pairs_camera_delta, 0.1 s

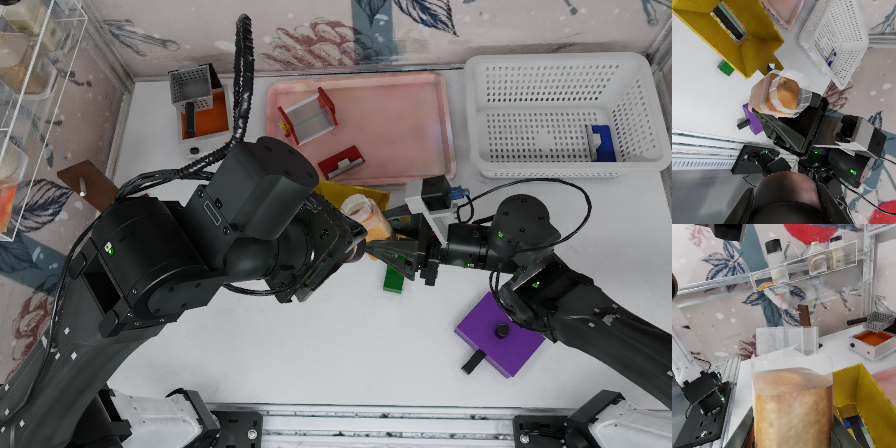R 50 12 667, -98 -13 17, 21 -80 56, 40. L 11 23 555, 61 1 79, 57 -70 -43, 41. Camera 905, -8 -40 -91

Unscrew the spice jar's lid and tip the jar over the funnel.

R: position x=+13 y=+5 z=-7 rotation rx=+15.4 ry=+2.8 rz=-2.1 grip=-40 | L: position x=+0 y=+0 z=+0 grip=-41
